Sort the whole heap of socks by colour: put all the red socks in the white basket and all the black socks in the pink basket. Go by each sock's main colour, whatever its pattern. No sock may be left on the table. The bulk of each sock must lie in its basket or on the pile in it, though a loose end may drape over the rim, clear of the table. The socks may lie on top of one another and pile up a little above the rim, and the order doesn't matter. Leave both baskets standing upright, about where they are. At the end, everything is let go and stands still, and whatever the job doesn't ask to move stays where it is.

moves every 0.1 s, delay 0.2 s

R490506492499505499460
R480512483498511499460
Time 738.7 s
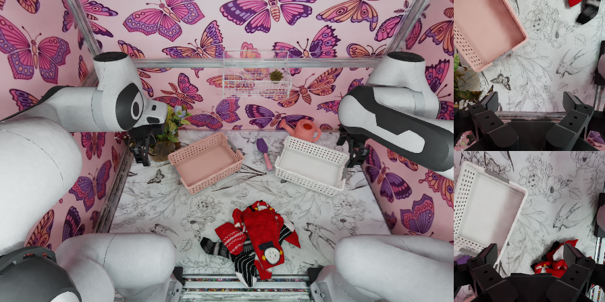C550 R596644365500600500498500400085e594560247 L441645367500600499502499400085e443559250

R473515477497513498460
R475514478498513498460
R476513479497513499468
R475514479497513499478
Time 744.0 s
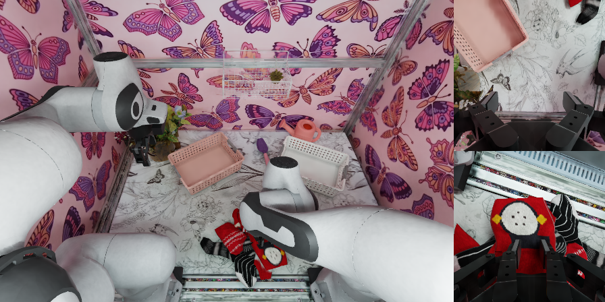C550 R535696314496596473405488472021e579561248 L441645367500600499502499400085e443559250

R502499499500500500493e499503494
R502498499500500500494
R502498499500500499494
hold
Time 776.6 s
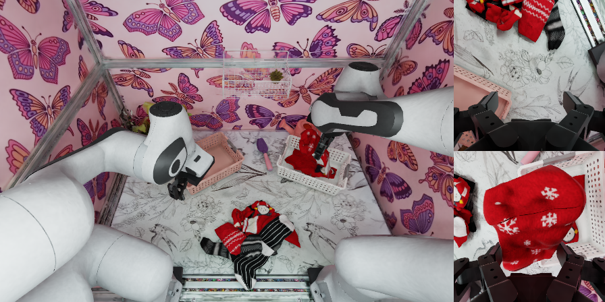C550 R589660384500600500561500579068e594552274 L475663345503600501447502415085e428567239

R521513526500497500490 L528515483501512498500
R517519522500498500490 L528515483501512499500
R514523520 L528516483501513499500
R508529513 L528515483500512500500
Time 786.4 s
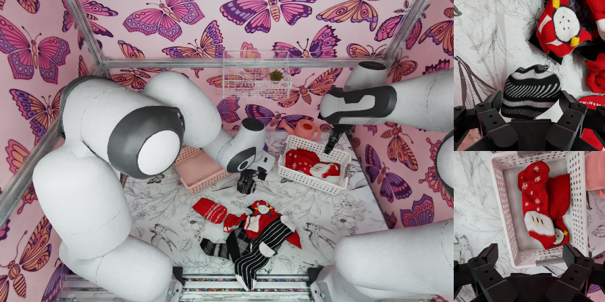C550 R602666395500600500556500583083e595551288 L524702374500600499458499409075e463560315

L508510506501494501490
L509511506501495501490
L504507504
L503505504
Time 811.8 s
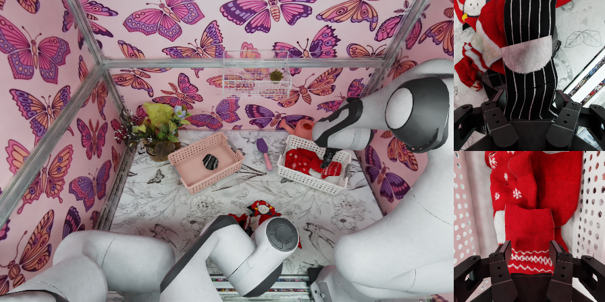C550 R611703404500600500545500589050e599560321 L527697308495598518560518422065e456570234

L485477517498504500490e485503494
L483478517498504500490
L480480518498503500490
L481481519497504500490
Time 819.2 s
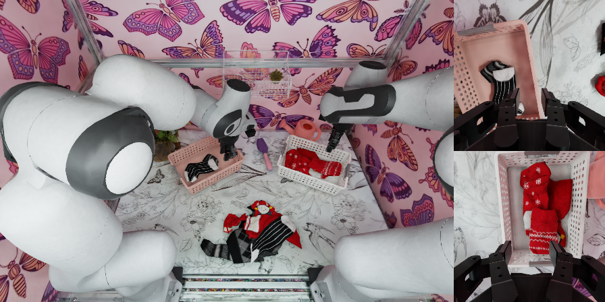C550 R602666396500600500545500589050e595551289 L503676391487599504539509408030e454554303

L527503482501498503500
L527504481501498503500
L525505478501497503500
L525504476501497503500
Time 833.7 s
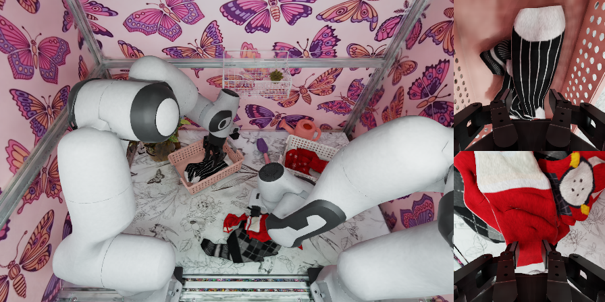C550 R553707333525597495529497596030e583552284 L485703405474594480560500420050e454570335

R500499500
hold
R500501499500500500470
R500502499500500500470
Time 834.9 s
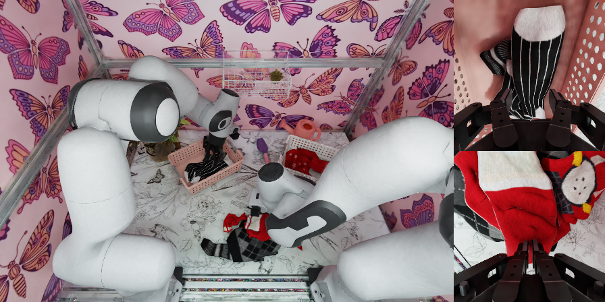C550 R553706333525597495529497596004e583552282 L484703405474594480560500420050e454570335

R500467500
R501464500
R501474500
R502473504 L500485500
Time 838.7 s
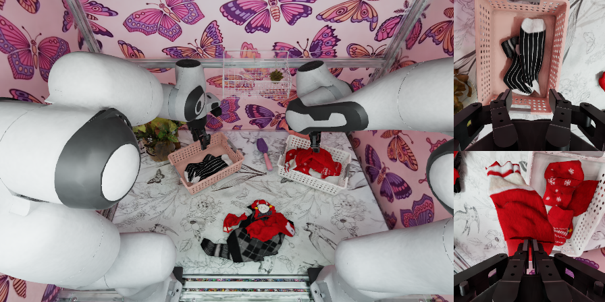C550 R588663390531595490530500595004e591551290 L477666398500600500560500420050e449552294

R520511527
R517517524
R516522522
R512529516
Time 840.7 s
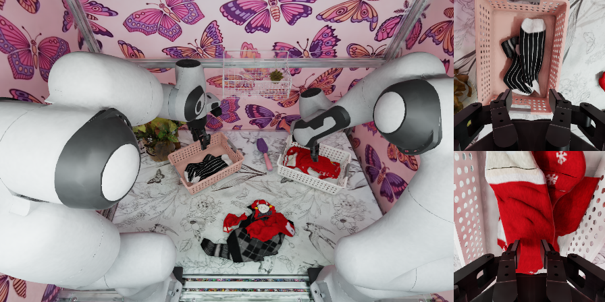C550 R601697407531595490530500596032e594561322 L477666398500600500560500420050e449552294

R486455481499497500500
R481472474499496500500
R481485474500497500500
R480497473500497500500
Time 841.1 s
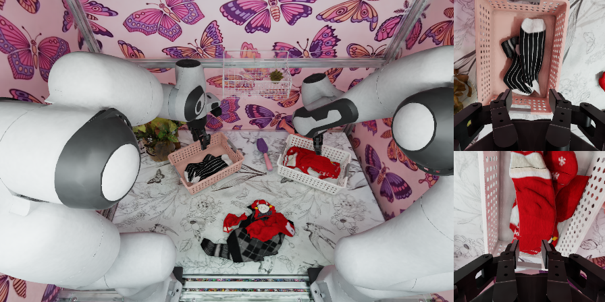C550 R597680402531595491527500596030e593555309 L477666398500600500560500420050e449552294

R480499473500497500500
R479501474500497500500
R480503473500497500500
R480506473500497500500
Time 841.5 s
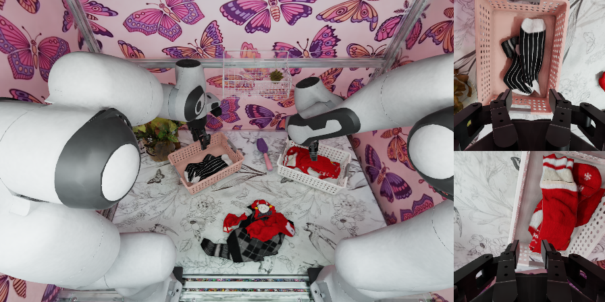C550 R589677391532594493522500598030e591553298 L477666398500600500560500420050e449552294

R480505473501497500500
R480505474501496500500
R480505474500496500500
R480506473500497501500
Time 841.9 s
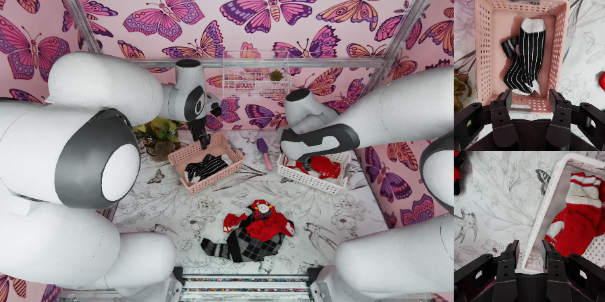C550 R580679380533594495516500599030e590552291 L477666398500600500560500420050e449552294

R479505474500497501500
R480505473500497500500
R479505473500497500500
R479505474500497500500
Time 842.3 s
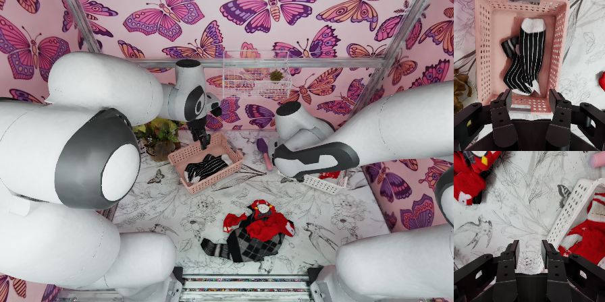C550 R572682369533594496511500599030e589551284 L477666398500600500560500420050e449552294

R480505474500497500500
R480505473500497500500
R480505473500497500500
R480505474501497500500
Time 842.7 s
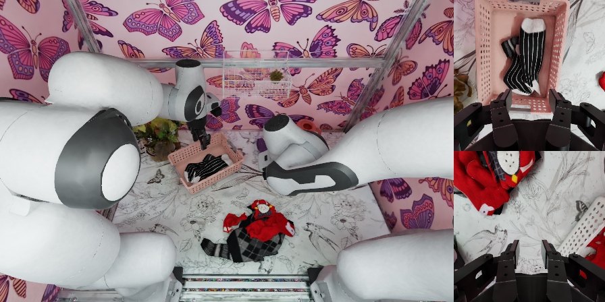C550 R563684358533594498506501600030e589551278 L477666398500600500560500420050e449552294

R480506474501497500500
R480507473500497500500
R480508474500497500500
R480510475500497500500
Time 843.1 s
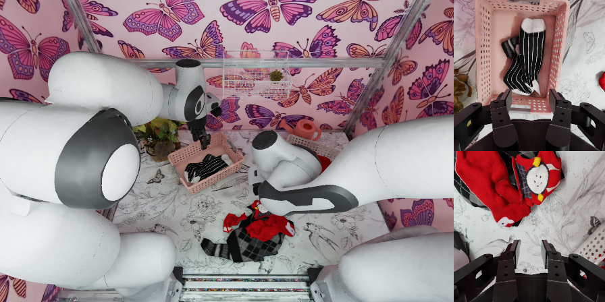C550 R554686347534594500500500600030e589552274 L477666398500600500560500420050e449552294

R481513475500497500500
R489509485
R491511490500499500500
R491513491500498500500
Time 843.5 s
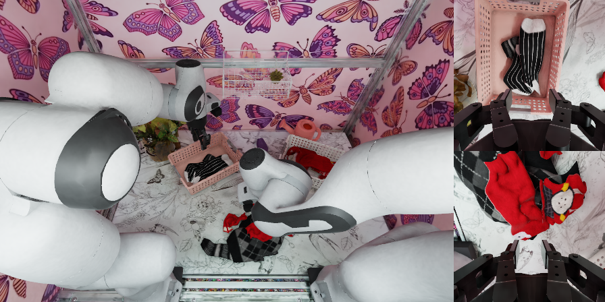C550 R547690337534594502496500600030e588552274 L477666398500600500560500420050e449552294

R489516488
R494509493
R499507499
R500510501
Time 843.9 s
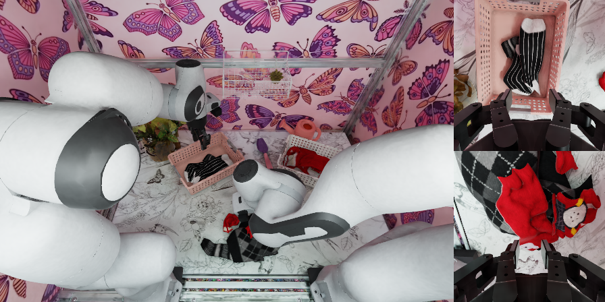C550 R543695333534594502494500600030e585552278 L477666398500600500560500420050e449552294

R499513500500499500500
R499510500
R499507500
R499507500
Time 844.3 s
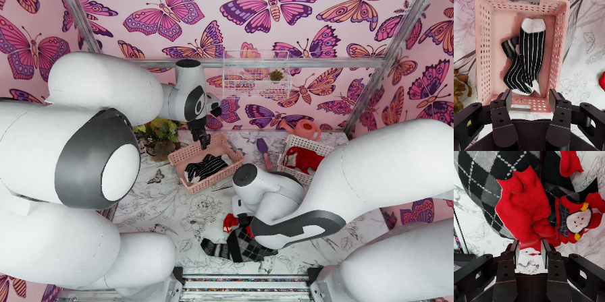C550 R543699332534594502493500600030e583552281 L477666398500600500560500420050e449552294

R499509500
R499508501
R499504501
hold
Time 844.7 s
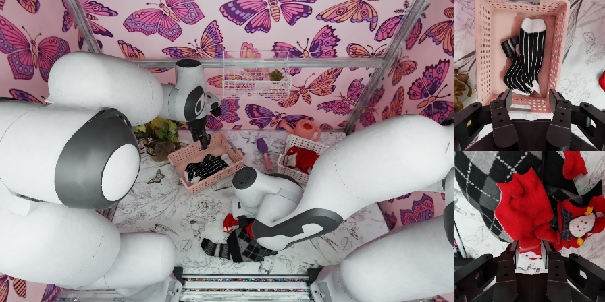C550 R543701332534594502493500600030e582552285 L477666398500600500560500420050e449552294

hold
hold
hold
hold
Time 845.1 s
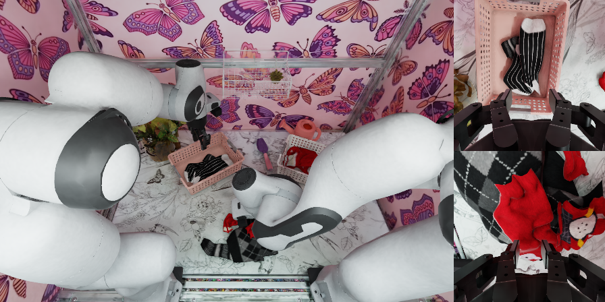C550 R543702332534594502493500600030e581552286 L477666398500600500560500420050e449552294

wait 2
R499503501500499500500
R499505502500498501500
R499506503499498501500
R500505502
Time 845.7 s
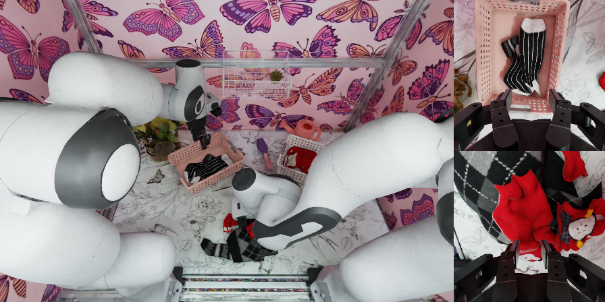C550 R542703332534594503492500600030e581552287 L477666398500600500560500420050e449552294

R500504501
R500505500
R500505500
R500505500
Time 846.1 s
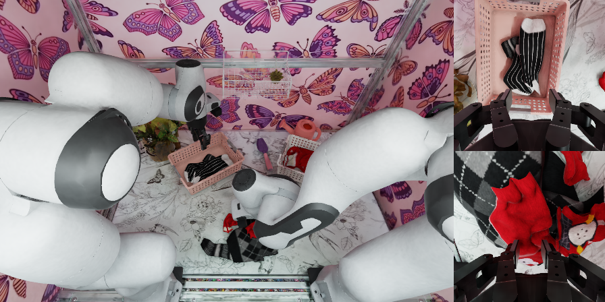C550 R542705333533594503490501600030e580553290 L477666398500600500560500420050e449552294

R500504501
R500504501
R500504500
R500505500
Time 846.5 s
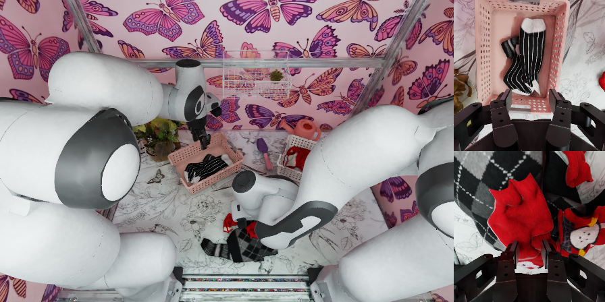C550 R542707333533594503490501600030e579553293 L477666398500600500560500420050e449552294

R501505501
R500500500
R500500500
R500499500
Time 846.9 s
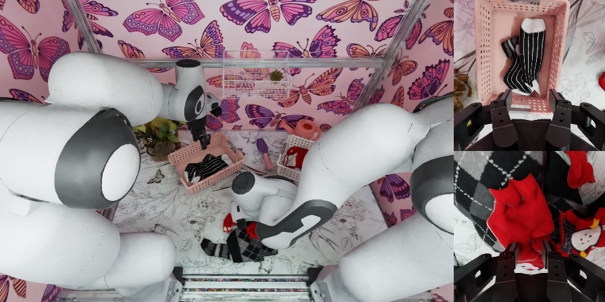C550 R542708333534594503490500600030e579553294 L477666398500600500560500420050e449552294

R500499499
R501498499
R501498499
R501499499500500500470
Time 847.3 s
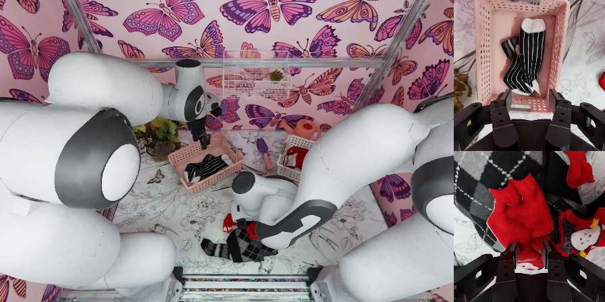C550 R542707333534594503490501600030e579553294 L477666398500600500560500420050e449552294

R500501499500500500470
R500501499500500500474
R500501499500500500484
R501500498500500500493
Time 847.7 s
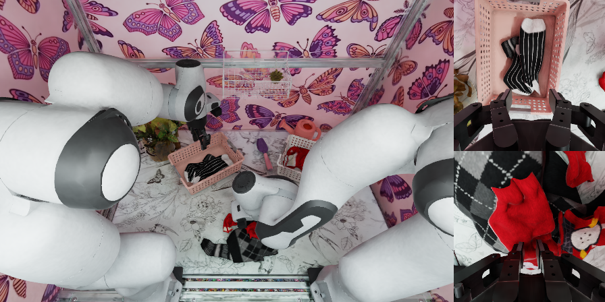C550 R542707333534594503490500600012e579553294 L477666398500600500560500420050e449552294

R500499498500500500494
R500498498500500500494
R500498498500500500495
R501487499
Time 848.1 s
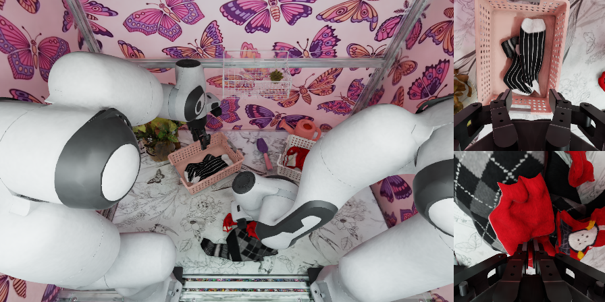C550 R542707333534594503490500600005e579553293 L477666398500600500560500420050e449552294

R501476499
R502462501500501499496
R504458502500503499496
R507458508499506500496
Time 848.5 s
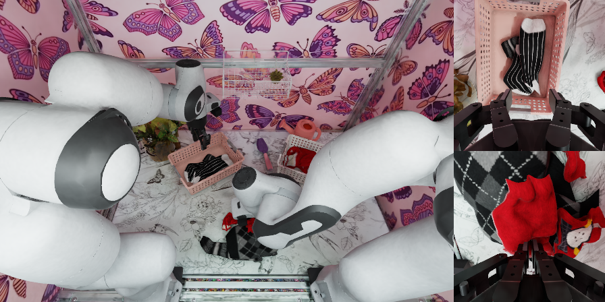C550 R542700334534594503490500600004e582552285 L477666398500600500560500420050e449552294

R508459512499508500496
R510462515498508499496
R511464517499508499496
R513466520499508499496
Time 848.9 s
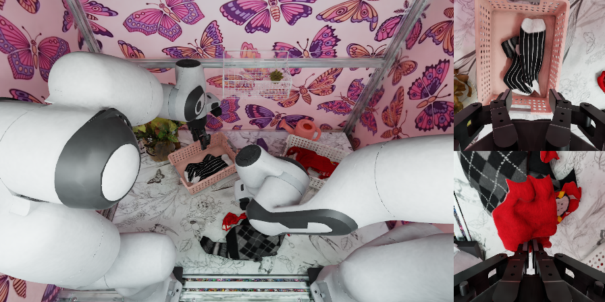C550 R545683338535594501500499600004e590552269 L477666398500600500560500420050e449552294

R514466521499508499496
R514466522499508499496
R514466523499508499496
R514467522500508499496
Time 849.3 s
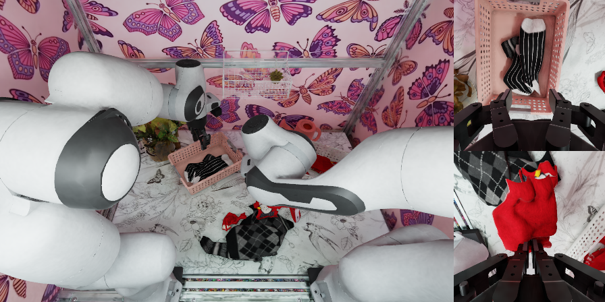C550 R551669347536593495513500599004e592553266 L477666398500600500560500420050e449552294

R514467522500508499496
R508480512499504500496
R502494502
R498504496
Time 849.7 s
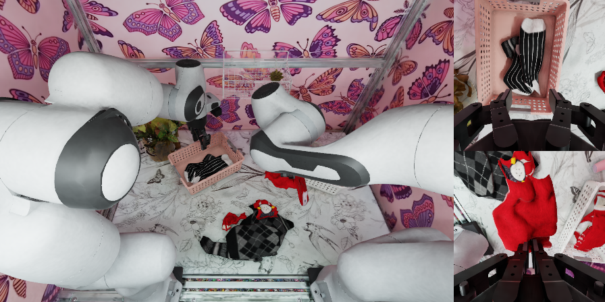C550 R557656356537593491524500597004e592553266 L477666398500600500560500420050e449552294

R498502497
hold
hold
hold
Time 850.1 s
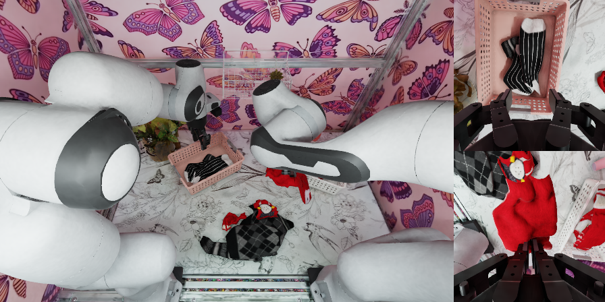C550 R557656356537593491524500597004e592553267 L477666398500600500560500420050e449552294

hold
hold
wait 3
R507502508 L506502487500502499481
R514505516 L511505475501504498481
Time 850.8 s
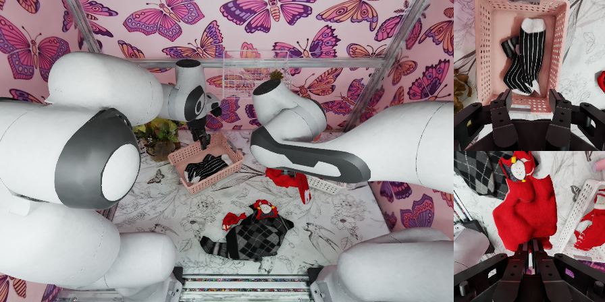C550 R557656356536593490524500597004e592553267 L477666398500600500560500420050e449552294

R519507523 L515506466502505497484
R517508522 L513505466502505497493
R515506521 L513505468501505497500
R516505522 L514505469501505497500
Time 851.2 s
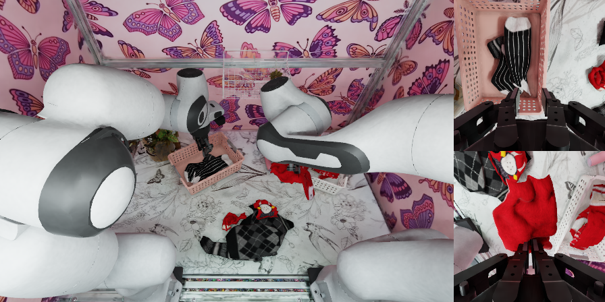C550 R562658362536593490525501597004e591552270 L481668388503600501555499417030e450552286

R518507523 L514506468501505497500
R518507522 L514506468501504497500
R517507521 L514506468502504497500
R516506522 L515505468502505496500
